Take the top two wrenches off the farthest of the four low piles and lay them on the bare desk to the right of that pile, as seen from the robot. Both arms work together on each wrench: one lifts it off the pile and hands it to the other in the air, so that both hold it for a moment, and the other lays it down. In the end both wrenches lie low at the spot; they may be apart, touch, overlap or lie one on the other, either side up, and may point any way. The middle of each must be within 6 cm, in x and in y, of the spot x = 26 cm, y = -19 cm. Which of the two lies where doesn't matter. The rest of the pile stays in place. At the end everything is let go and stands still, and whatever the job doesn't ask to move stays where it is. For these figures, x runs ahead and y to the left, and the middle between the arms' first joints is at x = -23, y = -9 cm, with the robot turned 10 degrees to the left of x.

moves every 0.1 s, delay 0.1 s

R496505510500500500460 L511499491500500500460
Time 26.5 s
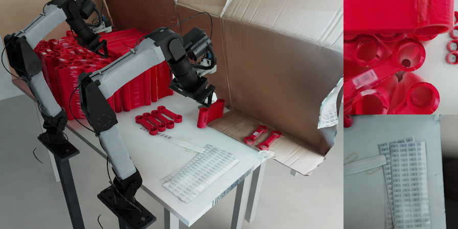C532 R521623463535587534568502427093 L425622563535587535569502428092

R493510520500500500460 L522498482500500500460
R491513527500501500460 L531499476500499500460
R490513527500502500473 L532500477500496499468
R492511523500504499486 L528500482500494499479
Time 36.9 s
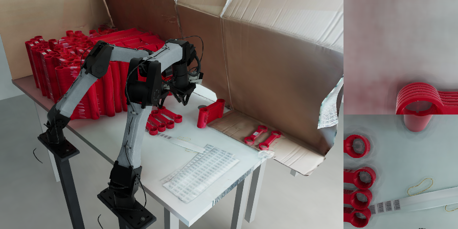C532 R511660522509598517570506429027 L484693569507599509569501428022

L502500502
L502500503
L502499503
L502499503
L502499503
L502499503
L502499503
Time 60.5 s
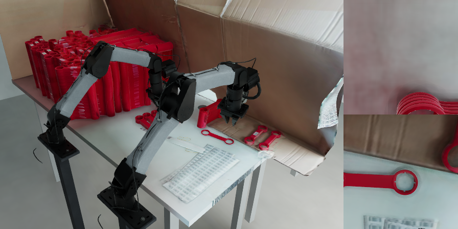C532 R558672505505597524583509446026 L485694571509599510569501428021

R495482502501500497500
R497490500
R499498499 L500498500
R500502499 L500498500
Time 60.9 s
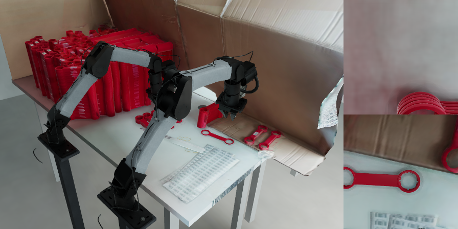C532 R557667506508596526584508446026 L485694570508599509569501428021

L500498500
R501502499 L500498500
L500498500
L500498500
L501497500
R501502499 L501497500
L501497501
L501497501
L501496500
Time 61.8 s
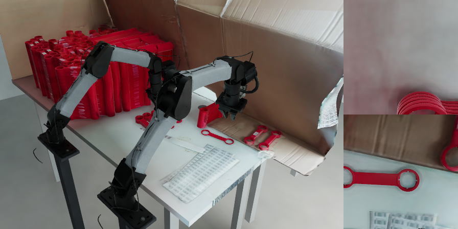C532 R557667505508596526584507446026 L485695570508599509569501428021

L501496500
L501496501
L502496501
L502496501
L502496501
L502496501
L502496501
L502496501
L502496501
L502496501
L502496501
L502496501
L502496501
L502497501
L502496501
L502497501
L502496501
L502497501
L502497501
L502497501
L502497501
L502497501
L502497501
L502497501
L502497501
L501497501
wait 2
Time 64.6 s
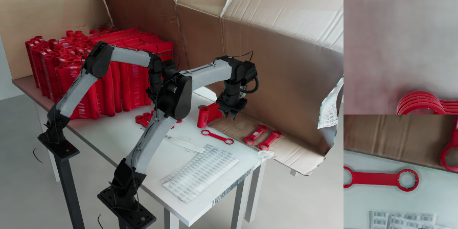C532 R557668505508596525584507446026 L485694570508599509569501428021

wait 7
L500499500501500499485
L500499500501500499485
L499499499500500500494
L498500499
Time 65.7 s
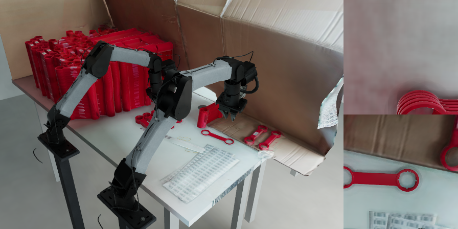C532 R557668505508596525584507446026 L485693570509599510569501428006

L498501499
L499501499
R488493503499504501500 L500490500501500498506
R476486505497507502500 L502478501503500496500
R465481509496509502500 L503468502504500493500
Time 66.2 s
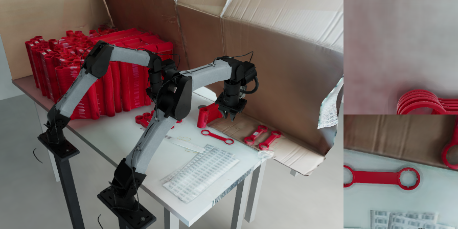C532 R554668505506597523582508443026 L486692571510599510569500428006

R462474511497510501500 L503462502505500492500
R468470508498510499500 L502469501504500494500
R468467506500511498500 L500476498503500497500
R468466507500511497500 L499481495502500500500
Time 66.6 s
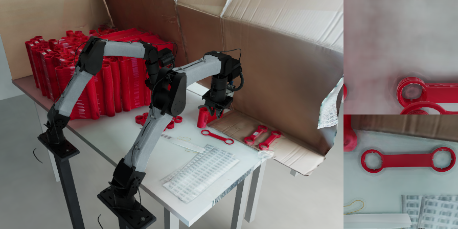C532 R541666510501599516578509438026 L487679572519597515569498428006

R462468507500510498500 L499479494503499501500
R472475505500508498500 L501482497503499500500
R473480505501509498500 L503481489
R469483505500510498500 L502481482502499501500
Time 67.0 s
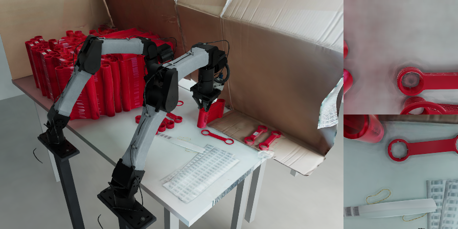C532 R531662514501599514573508432026 L486674570518597515569499427006

R465483505500510499500 L502482478501498502500
R463485507501509498500 L503485478501498502500
R468489505501510498500 L502490480501497501500
R475490503501510498500 L501494482501497502500
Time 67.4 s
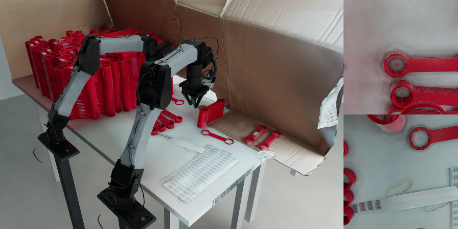C532 R519660518502599512569507428026 L487670562516598513568499427006

R484490501502508497500 L500497487501497502500
R488491501502506497500 L500500490501497502500
R489490500503504496500 L500500491
R489490501503503496500 L500500491
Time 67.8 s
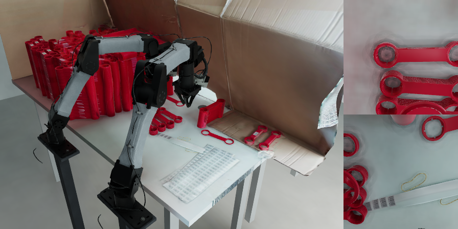C532 R514661520503599512564507424026 L487669558515598512569499427006

R490490500503502496500 L498501491501498502500
R492490499503501496500 L496503491500498503500
R493490499503501496500 L496506492500498503500
R493490499503501496500 L497506491
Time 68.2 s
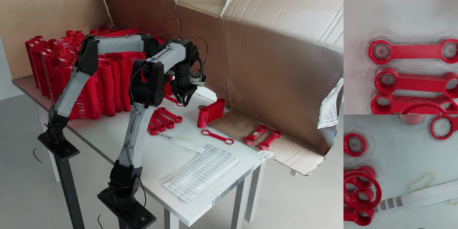C532 R511661522505599513564507424026 L488668556515598512569499428006

R492490500503501495500 L497507490
R494490498503501496500 L495507492501499503500
R497490496502501496500 L496506495501499503500
R500489495502501497500 L496506497
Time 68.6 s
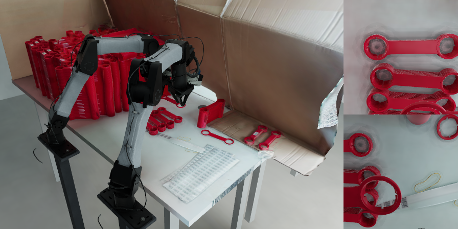C532 R509661523506599514564507424026 L487668554514598512569499427006

R500489495502501497500 L497506498
R500489495502500497500 L497505498
R500489495502500497500 L497506498
R500489495502500497500 L497506498
R500489495502500497500 L497506498
R499489495502500497500 L496506498
R499490496502500498500 L497506498
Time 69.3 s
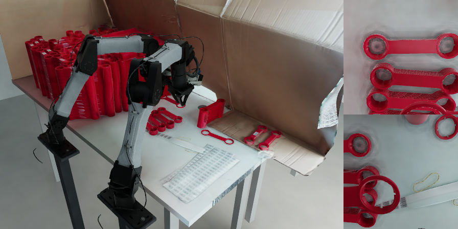C532 R509660522508599515564506423026 L487669554514598512569499428006

R499494498 L497504498
L498504499
L498504499
L498504499
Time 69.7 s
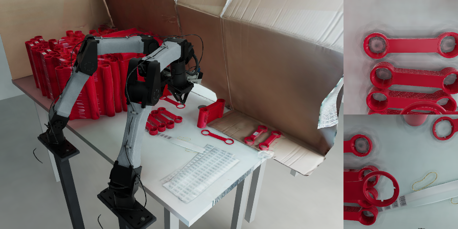C532 R509659522508598516564507423026 L487669553513598512569499428006

L498504499
L498504499
L498503499
L498502500
hold
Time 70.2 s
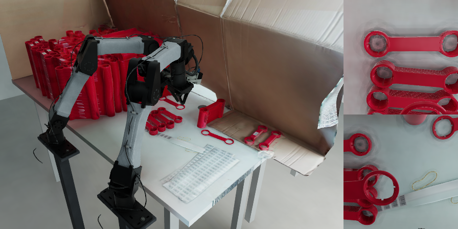C532 R509659522508598515564507423026 L487670553512599512569501428006

hold
hold
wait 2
R503505505502499498500
R506510510503497496500
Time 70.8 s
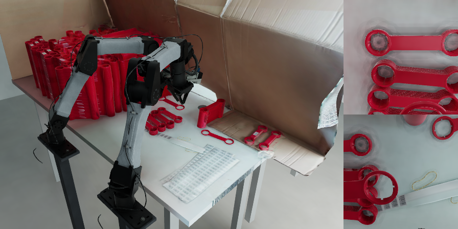C532 R510659523509598517564507424026 L486670553511599513570501428006

R506516510502496496500
R506519508501495497500
R504514504500495498500
R503512502499495499500
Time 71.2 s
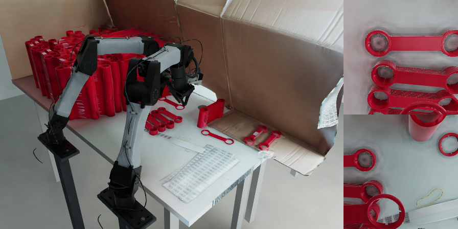C532 R511664526513597521566508425026 L486670553512598513570501428006

R503512502499495499500
R502513502499495499500
R502510500499496500500
R502509500499497500500
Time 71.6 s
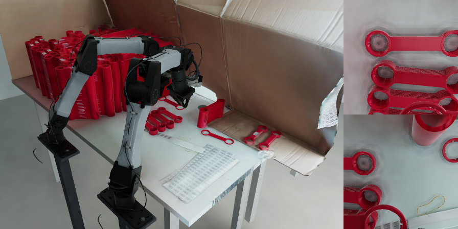C532 R512667527513597522568507427026 L486670553512598513570501428006

R502509501499497500500
R502510500499497500500
R502511500
R502511500
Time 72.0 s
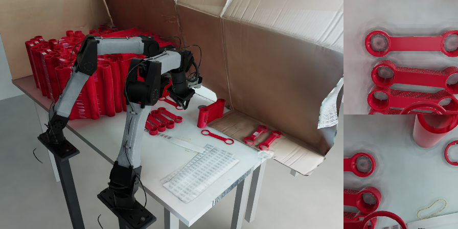C532 R512669528513597523569507428026 L486670553512598513570501428006

R502508499
R501506499
R501505499
R502504499
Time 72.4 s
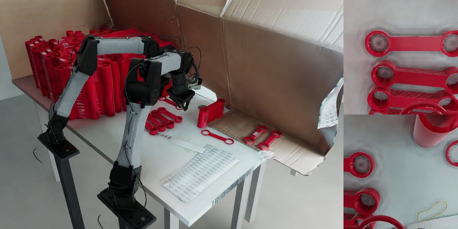C532 R512670528513597522570507429026 L486670553512598513570501428006

R502504500
R502504500
R502504500
R502504500
R502504500
R501504500
R502504500
R502504500
R502504500
R502504500
R502504500
R501504500
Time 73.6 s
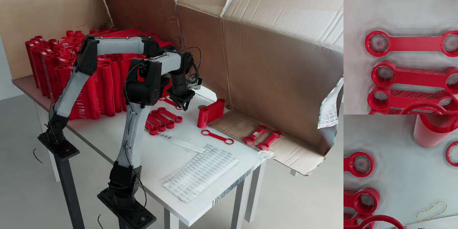C532 R512670528513597522571507429026 L486670553512598513570501428006

R500504500
R500504500
R500504500
R500504500
R500504501
R500504501
R500504501
R500504501
R499504501
R499503501500500500480
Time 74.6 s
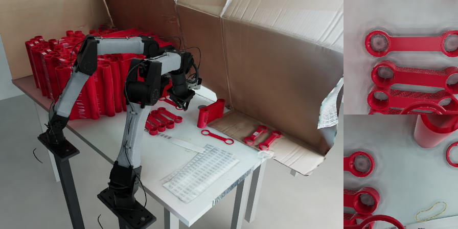C532 R512670528513597522571507430026 L486670553512598513570501428006

R500503500500500500480
R500504499499500501492
R500504498
R499504499
